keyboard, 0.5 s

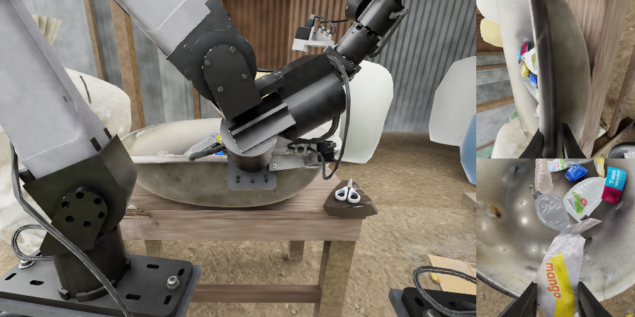R 167 53 542, -50 82 28, 53 3 85, 37. L 24 157 396, 7 53 85, 2 85 -53, 15. Camera 299, 0 35 94, 100 0 0

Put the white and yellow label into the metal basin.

R> x4 L> d1 s1 x15
